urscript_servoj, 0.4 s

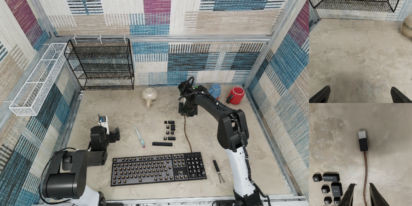R joints 22 134 118 -62 1 29, 467 -119 56, 18 6 -98, -12 -99 -8, 24. L joints 0 89 23 37 0 -1, 385 308 66, 87 1 -49, 2 -100 2, 92. Camera -117 55 899, 63 0 -78, -2 -100 -2
servoj([0.3787, 2.3358, 2.0516, -1.0891, 0.0183, 0.5055]) # right
rq_move(189) # right
servoj([0.0076, 1.5550, 0.4091, 0.6499, -0.0021, -0.0133]) # left
rq_move(0) # left

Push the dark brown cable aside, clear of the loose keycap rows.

servoj([0.3851, 2.3342, 2.0110, -1.0976, 0.0082, 0.5196]) # right
rq_move(190) # right
